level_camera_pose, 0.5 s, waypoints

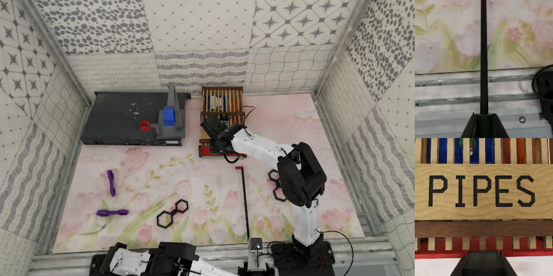R 48 839 534, 3 87 49, 100 -1 -3, 34. L 121 865 121, 0 78 63, 100 0 -1, 17. Camera 928, -2 82 57, 100 2 0
R512710383503587549600499497034 L530716280500578563600500499017

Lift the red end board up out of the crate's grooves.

R513694382504589546600497498000 L530716280500578563600500499000
